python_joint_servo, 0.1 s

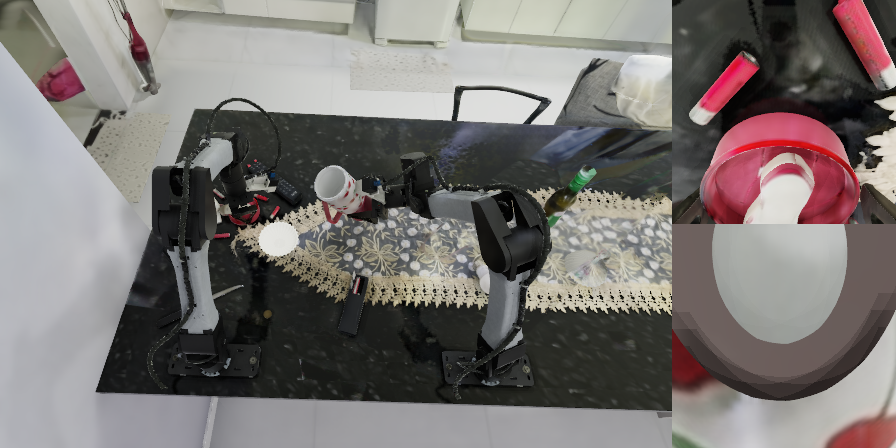R joints 23 117 68 11 -56 -51, 387 4 104, 9 94 -34, 96 2 29, 77. L joints 0 124 95 -63 0 63, 407 310 29, -2 1 -100, -89 -45 1, 93. Camera -176 44 892, 53 0 -85, 3 -100 2
right.servo_j([0.402, 2.039, 1.193, 0.184, -0.973, -0.886])
right.gripper.move(0.077)
left.servo_j([-0.006, 2.163, 1.665, -1.094, -0.008, 1.100])
left.gripper.move(0.093)

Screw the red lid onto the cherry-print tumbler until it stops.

right.gripper.move(0.036)
left.servo_j([-0.005, 2.176, 1.667, -1.080, -0.005, 1.083])
